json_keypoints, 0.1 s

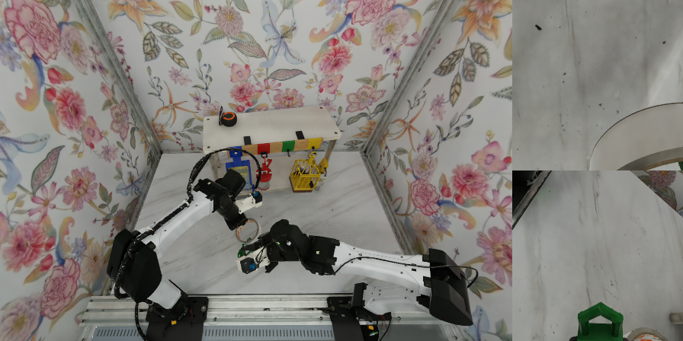R 128 71 190, 15 83 -53, 80 21 56, 22. L 250 88 147, 5 -35 -94, -87 -47 13, 5. Camera -110 31 878, 64 1 -77, 0 -100 -1
{"right": {"points": [109.5, -29.4, 253.5, 111.0, 66.2, 178.1, 144.3, 75.0, 201.4]}, "left": {"points": [244.4, 129.8, 259.4, 239.3, 82.2, 148.7, 261.2, 93.8, 145.5]}}

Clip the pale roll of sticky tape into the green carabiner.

{"right": {"points": [109.6, -29.4, 253.5, 119.7, 68.5, 184.2, 135.7, 72.7, 195.4]}, "left": {"points": [246.4, 125.1, 245.4, 242.6, 80.0, 133.8, 260.1, 89.4, 131.2]}}
